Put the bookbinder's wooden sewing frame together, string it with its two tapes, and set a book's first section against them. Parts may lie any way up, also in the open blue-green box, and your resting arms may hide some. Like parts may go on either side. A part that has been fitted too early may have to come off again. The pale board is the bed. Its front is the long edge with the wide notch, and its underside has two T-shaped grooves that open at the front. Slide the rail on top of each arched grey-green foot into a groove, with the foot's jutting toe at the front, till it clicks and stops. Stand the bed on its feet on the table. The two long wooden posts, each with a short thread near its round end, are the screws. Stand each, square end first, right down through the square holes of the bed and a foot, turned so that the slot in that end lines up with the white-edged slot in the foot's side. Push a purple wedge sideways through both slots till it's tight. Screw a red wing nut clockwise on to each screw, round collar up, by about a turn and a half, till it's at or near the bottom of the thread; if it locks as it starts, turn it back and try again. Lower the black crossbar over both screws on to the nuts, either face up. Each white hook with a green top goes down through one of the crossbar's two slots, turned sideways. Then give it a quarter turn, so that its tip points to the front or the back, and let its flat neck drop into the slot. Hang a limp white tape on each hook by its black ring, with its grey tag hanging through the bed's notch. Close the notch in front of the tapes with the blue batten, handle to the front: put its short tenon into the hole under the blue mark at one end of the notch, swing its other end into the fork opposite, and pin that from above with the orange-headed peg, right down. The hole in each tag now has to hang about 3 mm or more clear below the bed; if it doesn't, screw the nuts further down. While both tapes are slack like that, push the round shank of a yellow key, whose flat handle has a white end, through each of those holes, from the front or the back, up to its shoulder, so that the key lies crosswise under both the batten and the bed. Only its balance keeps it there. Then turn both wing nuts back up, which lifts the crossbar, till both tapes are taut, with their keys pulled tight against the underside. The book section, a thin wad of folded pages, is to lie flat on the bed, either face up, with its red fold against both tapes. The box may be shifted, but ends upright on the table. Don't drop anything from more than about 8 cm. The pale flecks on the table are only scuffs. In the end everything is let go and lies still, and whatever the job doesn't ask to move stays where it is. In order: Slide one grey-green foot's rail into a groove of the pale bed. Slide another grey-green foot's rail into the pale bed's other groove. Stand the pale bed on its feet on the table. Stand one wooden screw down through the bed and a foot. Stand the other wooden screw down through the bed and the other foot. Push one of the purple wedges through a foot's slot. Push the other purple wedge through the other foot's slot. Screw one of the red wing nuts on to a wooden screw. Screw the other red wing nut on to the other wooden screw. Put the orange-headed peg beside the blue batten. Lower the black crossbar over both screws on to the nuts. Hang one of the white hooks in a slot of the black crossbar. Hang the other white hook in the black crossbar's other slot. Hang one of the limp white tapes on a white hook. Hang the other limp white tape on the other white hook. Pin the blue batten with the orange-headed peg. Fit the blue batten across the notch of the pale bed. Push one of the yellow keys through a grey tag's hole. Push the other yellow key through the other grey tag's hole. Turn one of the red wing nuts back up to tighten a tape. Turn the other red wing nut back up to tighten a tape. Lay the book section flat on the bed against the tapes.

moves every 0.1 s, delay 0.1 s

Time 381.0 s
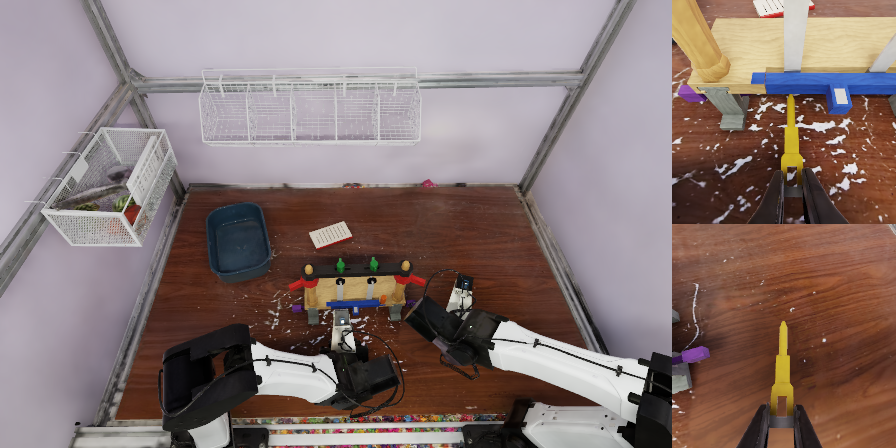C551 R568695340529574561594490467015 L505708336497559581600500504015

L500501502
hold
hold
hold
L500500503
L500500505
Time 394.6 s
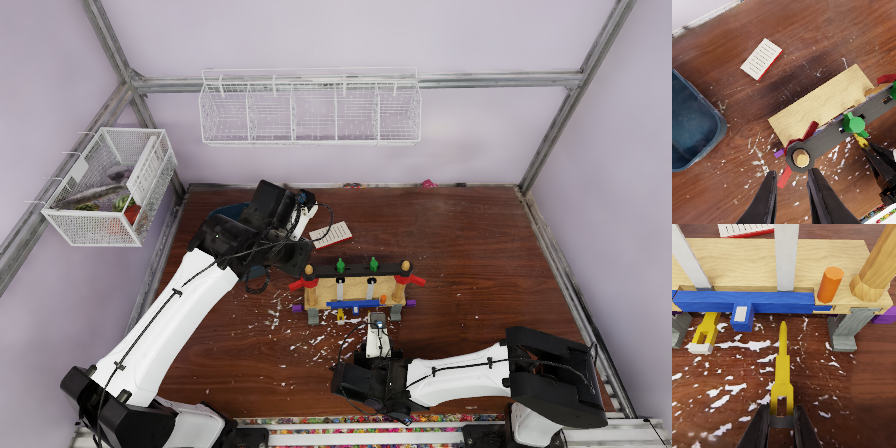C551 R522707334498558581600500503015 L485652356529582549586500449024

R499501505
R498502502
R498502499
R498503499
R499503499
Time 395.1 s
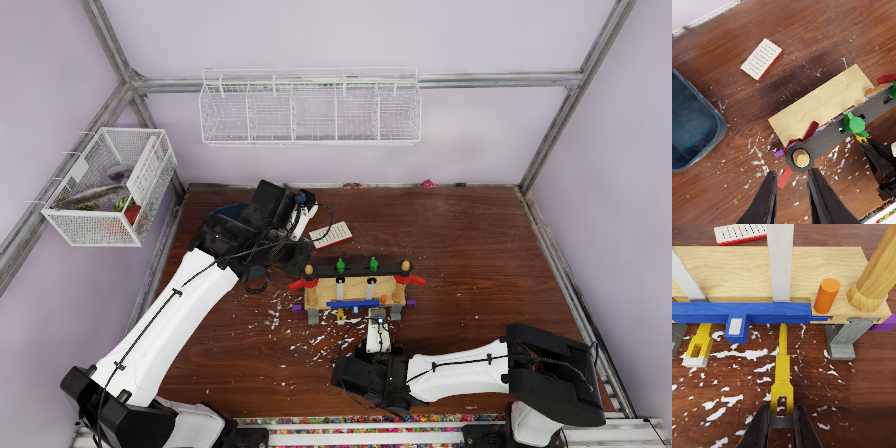C551 R522707336498558582600500502015 L485652356529582549586500449024

R499503498
R499503499
R500502499
hold
hold
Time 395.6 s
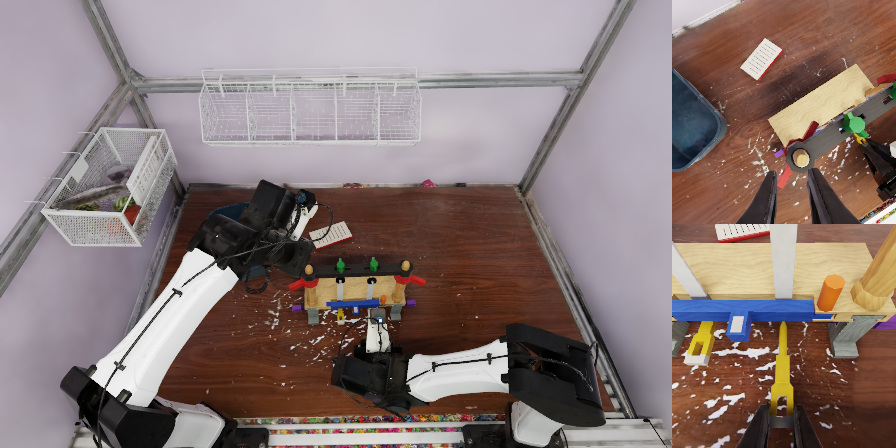C551 R522707336498559581600501502015 L485652356529582549586500449024

hold
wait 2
R501500502
R501500504
R501500505
R500500505
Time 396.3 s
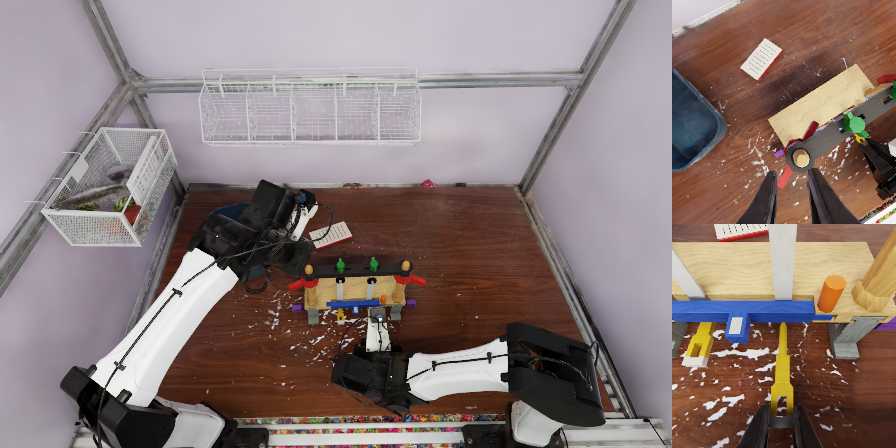C551 R522707337498559580600501502015 L485652356529582549586500449024

R499501505
R499501505
R499501503
hold
hold
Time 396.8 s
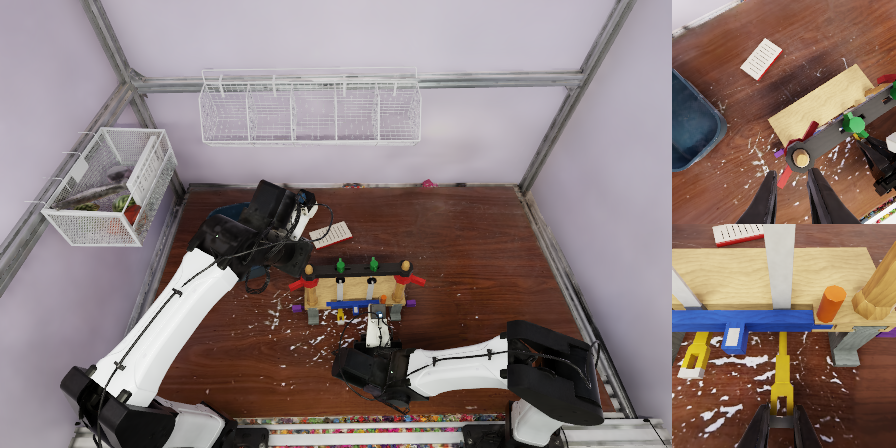C551 R522707339498559580600501502015 L485652356529582549586500449024

hold
hold
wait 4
R500500502
R500500504
R500500506
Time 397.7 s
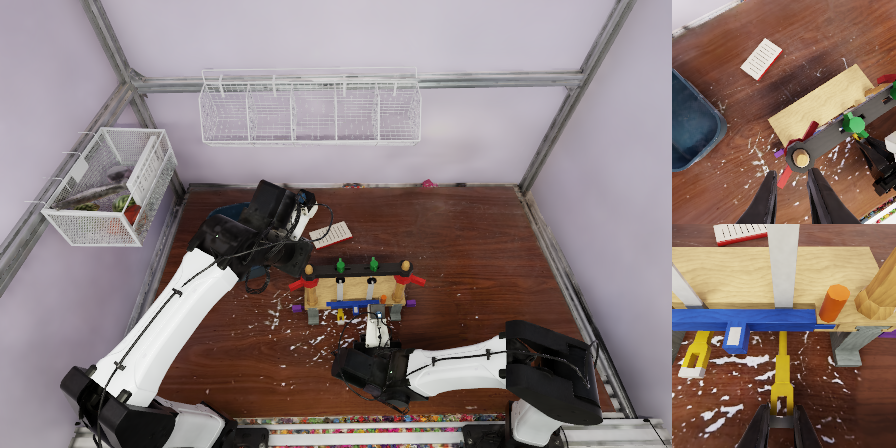C551 R521707339497559580600501503015 L485652356529582549586500449024

R500500507
R500500505
R500500502
hold
hold
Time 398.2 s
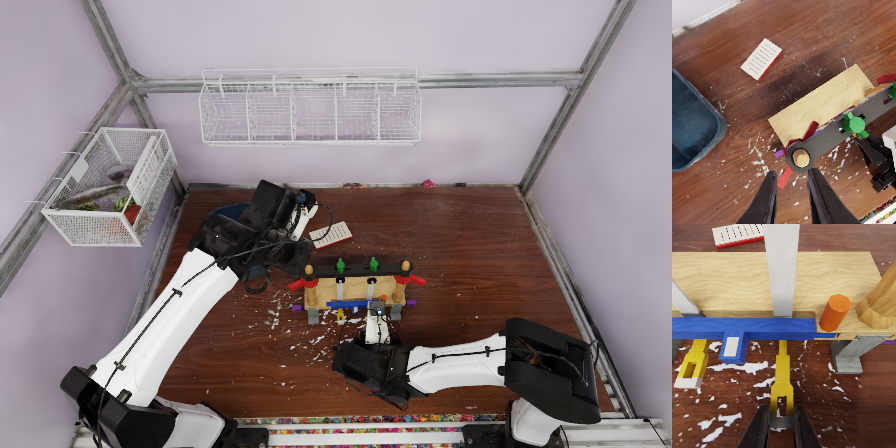C551 R522707341498559581600501502015 L485652356529582549586500449024

hold
R500501503
R500501506
R500501508
R499501509
R498500509
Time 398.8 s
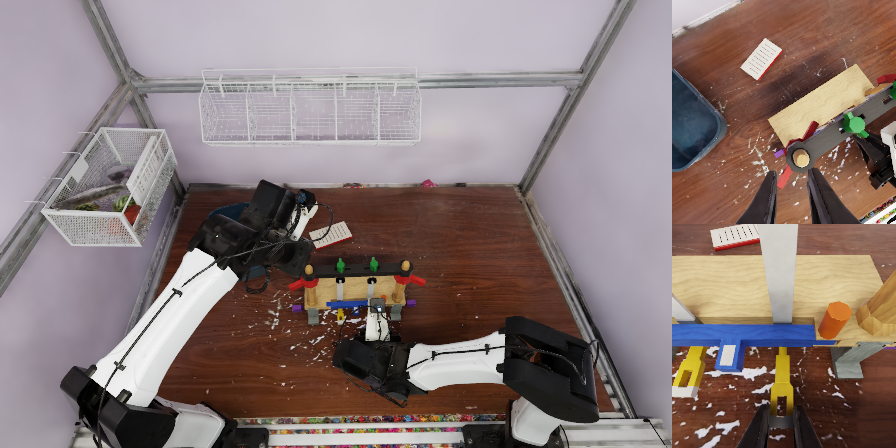C551 R522707343498559581600501502015 L485652356529582549586500449024

R498501509
R497500506
R497500506
R496500507
R496500506
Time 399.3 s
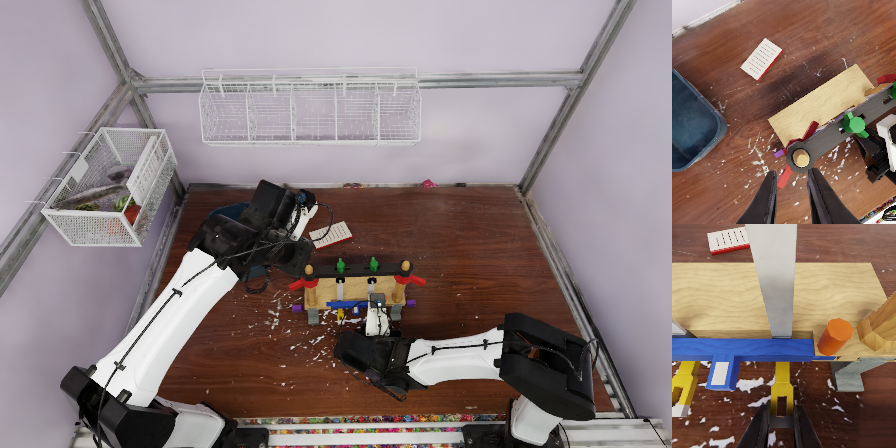C551 R522707346498559581600500502015 L485652356529582549586500449024

R496500504
R496500501
R496500500
R496500500
R496500500
R496500500
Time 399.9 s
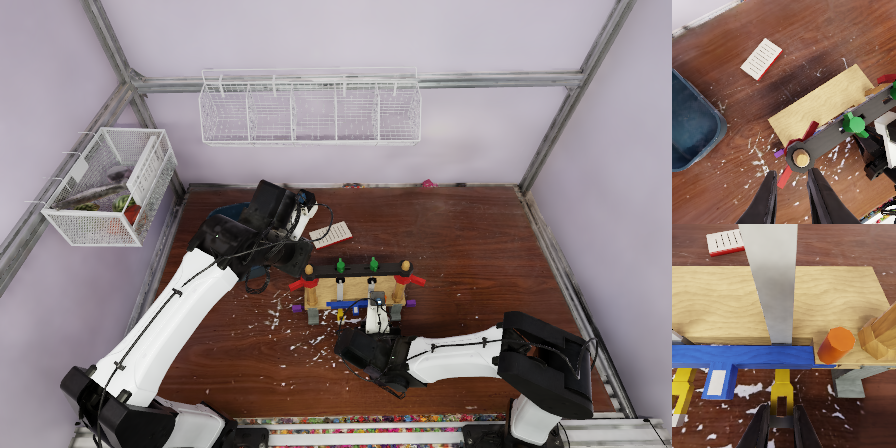C551 R522708347498559581600500502015 L485652356529582549586500449024

R497500500
hold
hold
hold
hold
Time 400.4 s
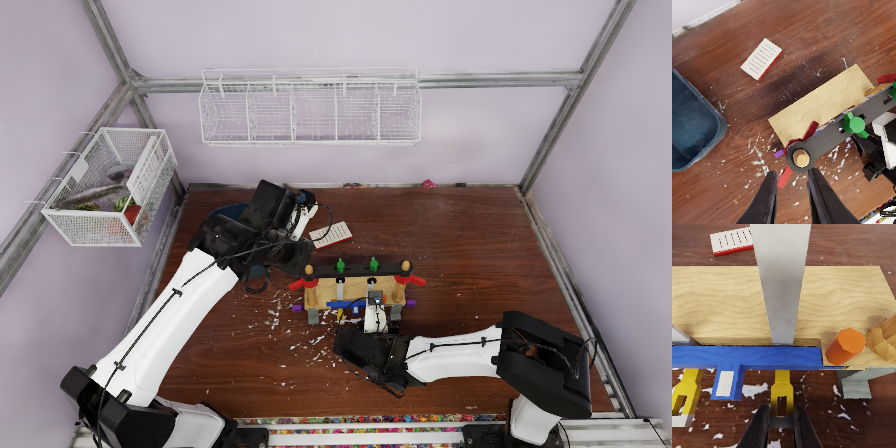C551 R521707347497559581600501503015 L485652356529582549586500449024

R501500500500500499514
R501500500500500500509
R501500500500500500506
R501498501
R501498501
R501498501
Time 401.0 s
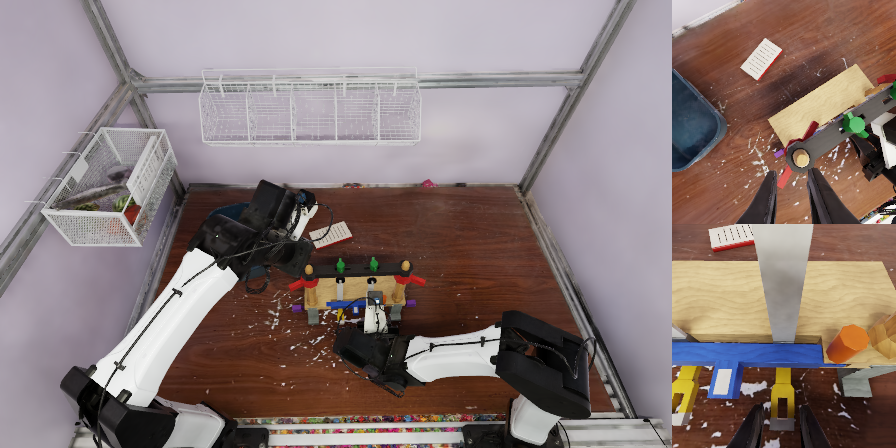C551 R521708346497560580600501503024 L485652356529582549586500449024

R501498501
R499498496 L487504494498508505500
R498497491 L473508488495515509500
R499497489 L467509481494521510494
R500497487 L470508474494525509494
R502495485502501501500 L476506467495533506492
R503493484 L478505462495539504495
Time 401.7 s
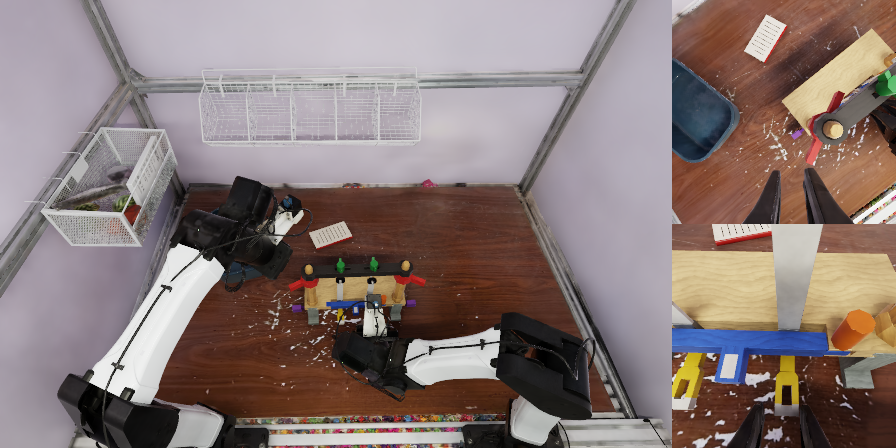C551 R520709343496561579600500505024 L472655354528588539576505435017

R506488480502501500500 L484509467495543502493
R509482477 L493513473495546500495
R517469483500501498500 L508517489496547497495
R525459491498501496500 L519520503496546495500
R532454496497500493500 L530522514499543492500
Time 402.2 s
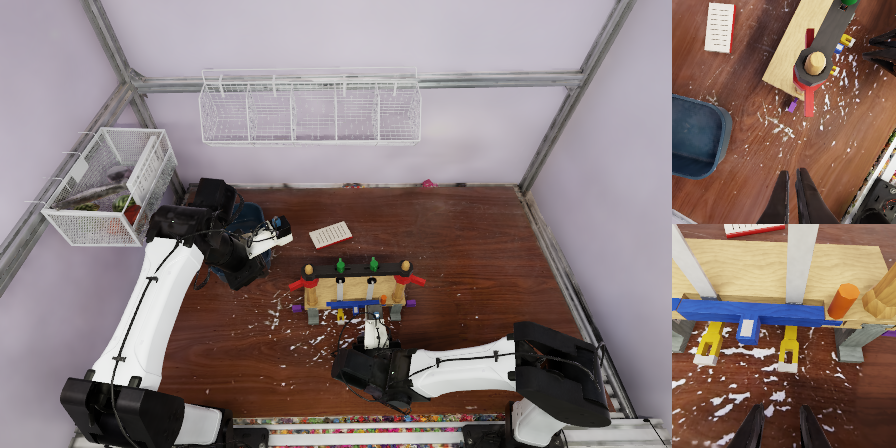C551 R522703336495562578600499507024 L466661350538591517539501408006

R533454497495497492500 L535523518501540489500
R537459496491493489495 L531518514502532489494
R540464495488489486495 L526513512504525490494
R536470495485486484495 L521509505504518491500
R530475496483483483500 L516508501503513493500
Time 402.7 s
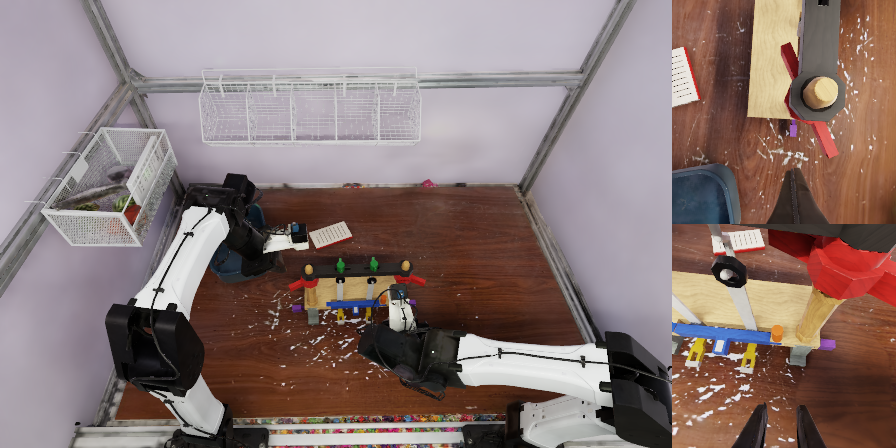C551 R536685337497569573599491512018 L473671358548588501505499400000

R523482497481480482500 L513511498501509494500
R519487497480479482500 L510516494499506496500
R515490497480477484500 L509517492497505496500
R511491496480476485500 L509514493497504496500
R510491496480475488494 L508508494498503496500
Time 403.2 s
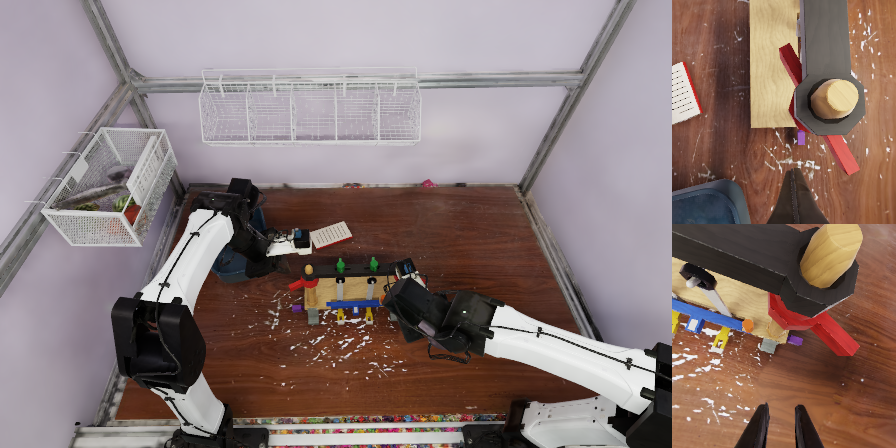C551 R544678340499582557592478533017 L474676359550587502500502400000

R508491495480474490494 L508505493497503497500
R508489495481472494495 L508503492497503497500
R507486494482471497500 L507502491496503497500
R507484493483470500500 L507502491496503497500
R505482491484469502500 L507502490496503497500
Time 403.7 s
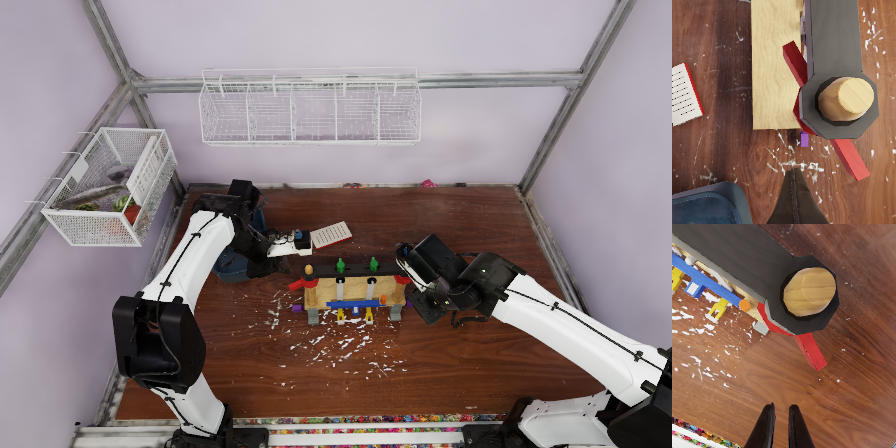C551 R549672343493592538578481560009 L475676360550586502500503400000

R504479490488468505500 L506502491496502497500
R502476490491467509500 L505502493497502498500
R500476490493467511500 L502502495
R497475491495468513500 L501501497
R491480493496468514492 L500501498
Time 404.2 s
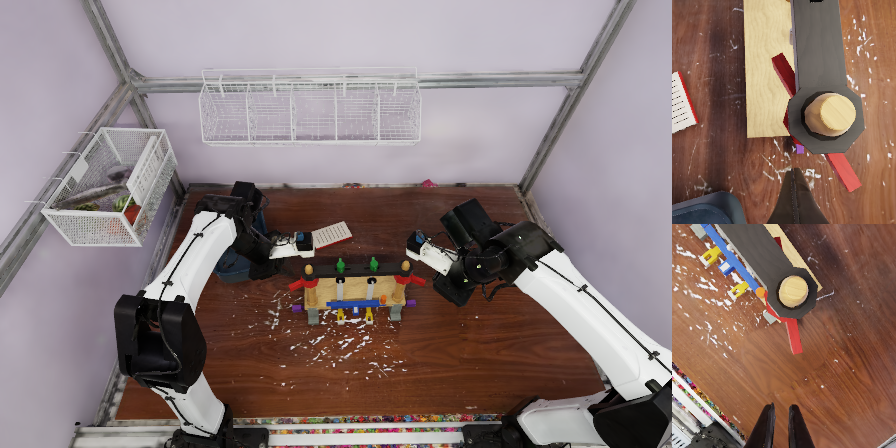C551 R554663345476593526556491582009 L476677358553585499498501400000

R486486494496468515492
R474500497497469515500
R464511498499471515500
R460520499500476514500
R460526501501481513500
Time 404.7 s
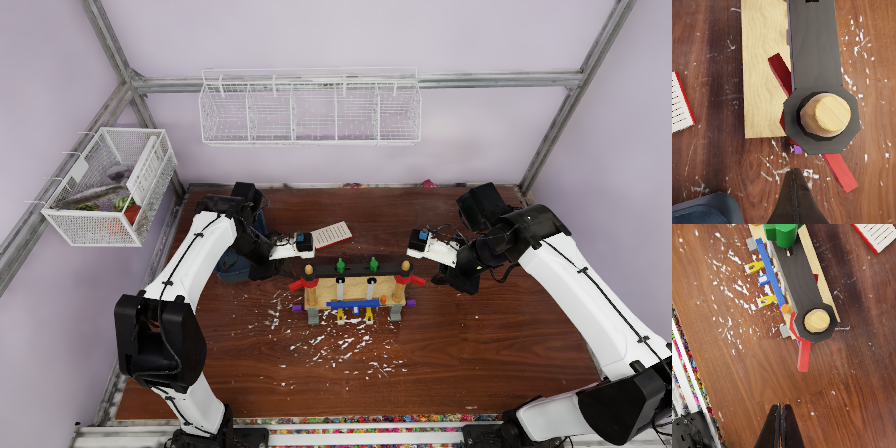C551 R549665347459590514529498596000 L476677358553585499498500400000

R466527501501486511500
R474526501502491510500
R481520501502494509500
R485516500501496507500
R486505499502496507500
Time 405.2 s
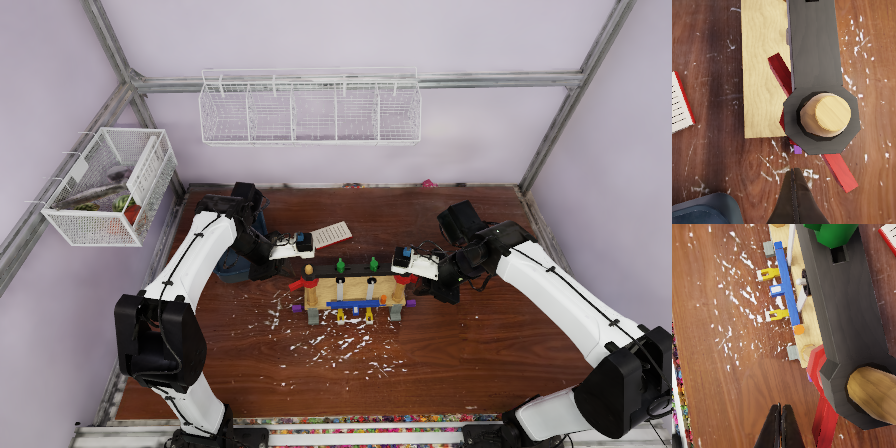C551 R543677348453588510520499598000 L476677358553585499498500400000

R488499498501496506500
R489497495500496506500
R490497494499497505500
R490497493498497505500
R491497492498497505500
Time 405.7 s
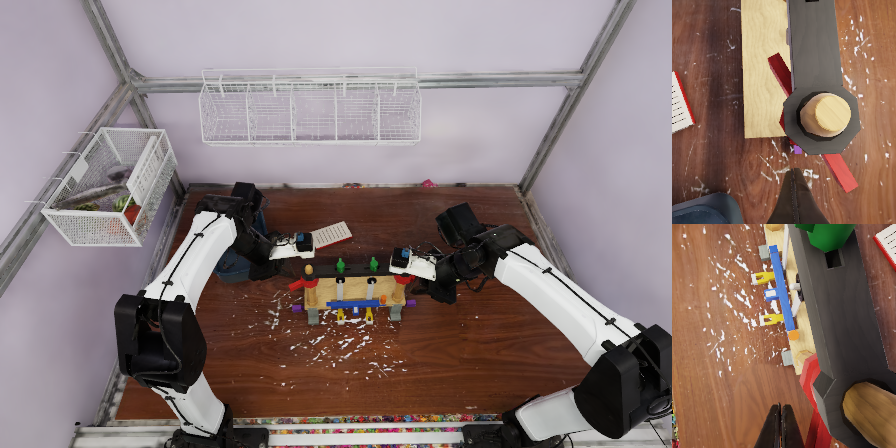C551 R542677349451587512519497598000 L476677358553585499497500400000

R493498493498498504500
R495498495499498503500
R497498497
R499498499
hold
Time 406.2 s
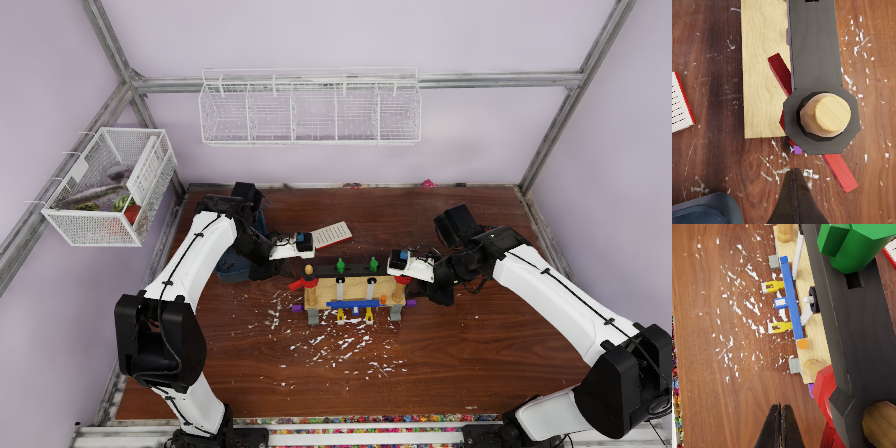C551 R540677347448585509517500599000 L476677358553585499497500400000

hold
hold
hold
hold
hold
R510500505500499499500 L499500494500498500500
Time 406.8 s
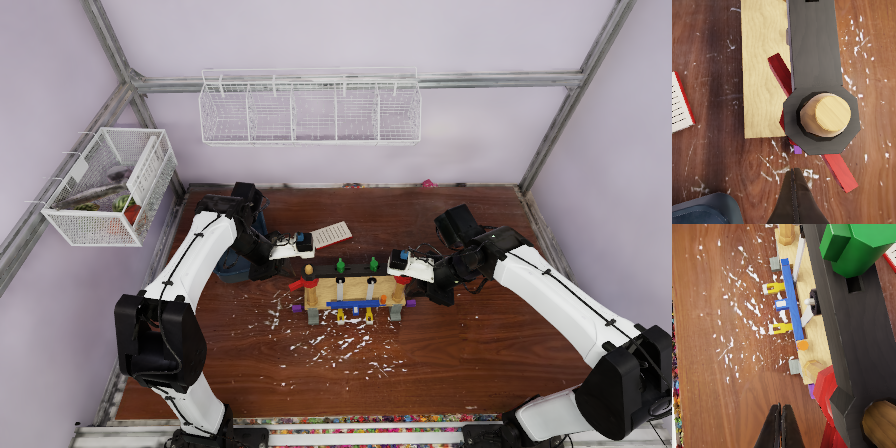C551 R540677347448585509517499599000 L476677358553585499497500400000

R518499509500497499500 L498500489
R522499514499494499500 L499498484501496500500
R522498518499492499500 L500490484504494500500
R516500520498489500500 L503486486505493500500
R512502519497488500500 L505487488505492500500
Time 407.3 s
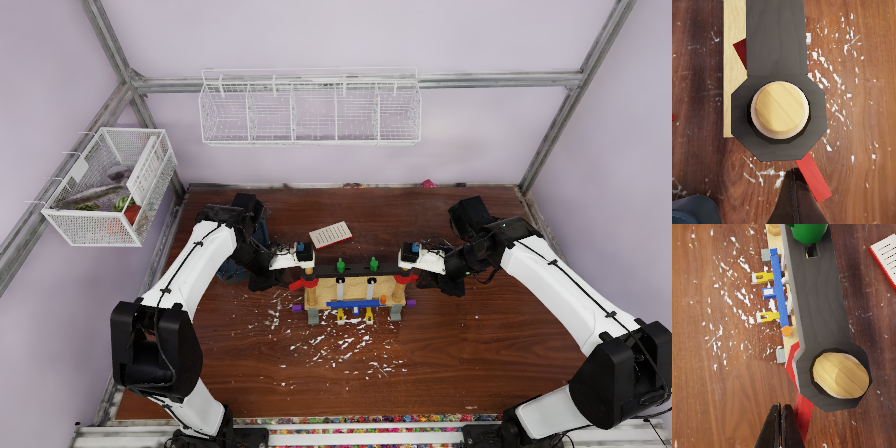C551 R547676353447585509511496599000 L476679351552585497501497400000

R507502521497488499500 L507491489504492500500
R503501522497488499500 L509493489503491500500
R495501520497488500500 L511492491503491500500
R491502518496488500500 L512491494504491499500
R486503515496488500500 L513491497504490499500
